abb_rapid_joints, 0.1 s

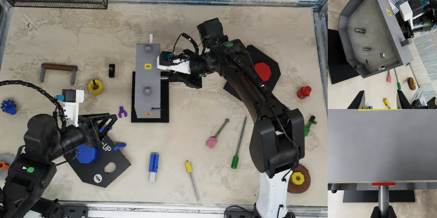R joints 20 123 104 -52 -42 -64, 407 -30 137, -2 71 -71, 100 3 0, 12. L joints -16 49 26 -2 34 -38, 256 135 201, 58 -74 -34, -32 -59 75, 34. Camera 33 -11 1002, 30 0 -95, 3 -100 1
T_ROB_R: MoveAbsJ [20.2,122.6,103.8,-52.5,-41.8,-64.1], vmax, fine, tool0;
T_ROB_R: g_MoveTo 12.0;
T_ROB_L: MoveAbsJ [-15.6,49.0,26.2,-1.5,34.3,-37.8], vmax, fine, tool0;
T_ROB_L: g_MoveTo 34.1;

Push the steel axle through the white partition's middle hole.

T_ROB_R: MoveAbsJ [21.5,123.1,104.4,-51.8,-41.3,-63.0], vmax, fine, tool0;
T_ROB_R: g_MoveTo 9.4;
T_ROB_L: g_MoveTo 33.8;
